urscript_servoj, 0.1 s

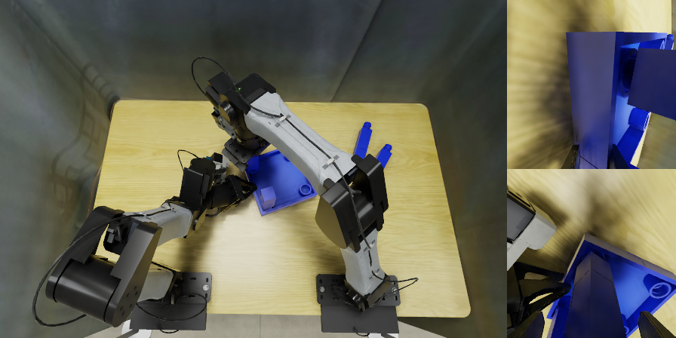R joints 41 123 113 -82 2 -6, 313 34 119, 0 -4 -100, 73 -68 2, 74. L joints -19 90 18 25 37 -56, 250 37 23, 33 -74 -58, 20 -54 81, 23. Camera 39 25 781, 33 1 -94, 1 -100 0
servoj([0.7123, 2.1506, 1.9794, -1.4276, 0.0267, -0.1055]) # right
rq_move(49) # right
servoj([-0.3324, 1.5684, 0.3213, 0.4426, 0.6375, -0.9848]) # left
rq_move(191) # left

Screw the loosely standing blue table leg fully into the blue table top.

servoj([0.7131, 2.1540, 1.9888, -1.4341, 0.0320, -0.8018]) # right
servoj([-0.3356, 1.5820, 0.3129, 0.4221, 0.6125, -0.9767]) # left
rq_move(195) # left
